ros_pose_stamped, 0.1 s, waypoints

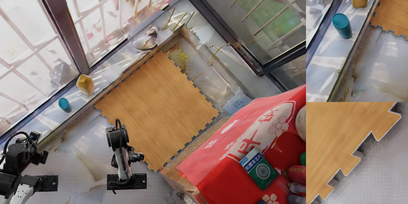R 166 -230 85, 28 -16 -95, -94 16 -31, 0. L 199 161 500, 57 -26 -78, -41 -91 0, 93. Camera 166 -190 1747, 17 -12 -98, -1 -99 12
right_pose: {position: {x: 0.1664, y: -0.2298, z: 0.0851}, orientation: {x: -0.628, y: 0.761, z: -0.154, w: 0.057}}
right_gripper: {position: 0.0000}
left_pose: {position: {x: 0.1986, y: 0.1610, z: 0.5003}, orientation: {x: 0.922, y: -0.196, z: 0.326, w: 0.069}}
left_gripper: {position: 0.0934}

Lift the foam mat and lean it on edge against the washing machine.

right_pose: {position: {x: 0.1690, y: -0.2287, z: 0.0878}, orientation: {x: -0.620, y: 0.766, z: -0.155, w: 0.072}}
left_pose: {position: {x: 0.1976, y: 0.1601, z: 0.5008}, orientation: {x: 0.922, y: -0.197, z: 0.325, w: 0.072}}
left_gripper: {position: 0.0940}
